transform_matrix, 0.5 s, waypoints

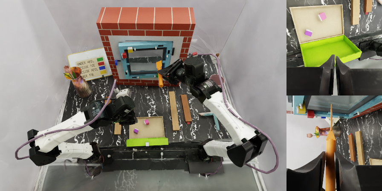R 325 -73 350, 77 52 -37, -10 -47 -88, 18. L 124 61 248, 47 -40 -79, -6 -90 42, 0. Camera -179 -1 964, 52 3 -85, -1 -100 -4
right matrix: 0.628 -0.102 0.771 0.325 -0.713 -0.471 0.519 -0.073 0.310 -0.876 -0.368 0.350; gripper: 0.018
left matrix: 0.882 -0.055 0.468 0.124 0.155 -0.904 -0.399 0.061 0.445 0.424 -0.789 0.248; gripper: 0.000

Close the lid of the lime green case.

right matrix: 0.579 -0.056 0.813 0.313 -0.598 -0.708 0.377 -0.118 0.554 -0.704 -0.443 0.351; gripper: 0.000
left matrix: 0.983 0.015 0.181 0.048 0.103 -0.869 -0.485 0.055 0.150 0.495 -0.856 0.203
